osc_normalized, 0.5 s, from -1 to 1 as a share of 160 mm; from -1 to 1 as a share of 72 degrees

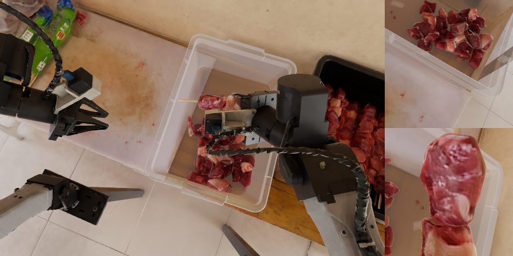R 352 -31 238, 41 58 -70, 71 27 65, 30. L 209 220 247, 24 -73 -63, -82 -51 27, 27. Camera 148 -7 742, 23 9 -97, 38 -93 0

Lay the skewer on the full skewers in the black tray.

[0.226, -0.817, 0.045, -0.012, 0.061, -0.166, 0.44, -0.004, -0.002, 0.001, -0.001, -0.004, -0.001, 0.40]
